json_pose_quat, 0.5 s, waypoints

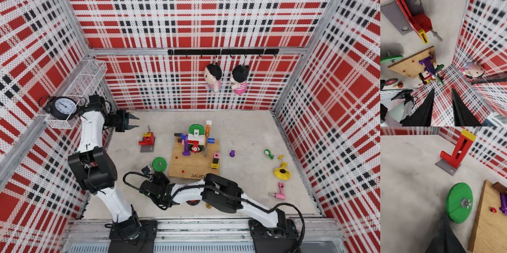R 259 238 24, 83 30 -47, 48 -82 33, 0. L 421 318 261, 44 -64 -63, 79 -5 61, 33. Camera -126 56 880, 64 0 -77, -1 -100 0
{"right": {"position": [0.259, 0.238, 0.024], "rotation": [0.009, 0.801, 0.303, 0.515], "gripper": 0.000}, "left": {"position": [0.421, 0.318, 0.261], "rotation": [0.432, 0.723, 0.539, -0.015], "gripper": 0.033}}

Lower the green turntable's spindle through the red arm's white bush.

{"right": {"position": [0.259, 0.239, 0.026], "rotation": [0.007, 0.801, 0.302, 0.517]}, "left": {"position": [0.414, 0.274, 0.239], "rotation": [0.418, 0.738, 0.523, -0.081]}}
